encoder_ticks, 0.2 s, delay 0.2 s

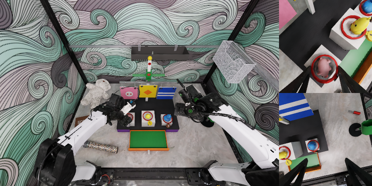R joints 28 80 81 -72 15 40, 279 -199 223, 40 -8 -91, -24 -97 -2, 97. L joints -22 82 58 -37 15 24, 304 135 129, 33 -41 -85, -76 -65 1, 65. Camera -55 59 792, 65 0 -76, 0 -100 0
2365,2959,2964,1231,2216,2503,97,1803,2984,2708,1622,2218,2323,65

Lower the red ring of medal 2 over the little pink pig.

2365,2959,2964,1231,2216,2503,97,1803,2996,2695,1647,2216,2320,59
